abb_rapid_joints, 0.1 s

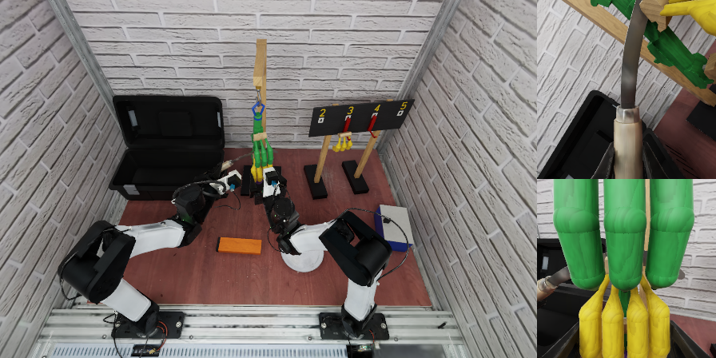R joints 44 104 45 70 26 -5, 404 -29 239, 94 29 16, 29 -96 0, 74. L joints -29 91 40 53 -12 57, 424 109 242, 96 -29 3, -14 -55 -83, 22. Camera -140 -39 904, 62 -1 -79, 0 -100 1
T_ROB_R: MoveAbsJ [43.6,104.1,44.7,70.1,25.7,-4.5], vmax, fine, tool0;
T_ROB_R: g_MoveTo 74.3;
T_ROB_L: MoveAbsJ [-29.2,90.9,39.9,53.5,-12.1,57.1], vmax, fine, tool0;
T_ROB_L: g_MoveTo 22.4;

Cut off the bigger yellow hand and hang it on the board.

T_ROB_R: g_MoveTo 70.0;
T_ROB_L: MoveAbsJ [-29.3,92.2,39.1,48.8,-12.4,58.8], vmax, fine, tool0;
T_ROB_L: g_MoveTo 0.0;
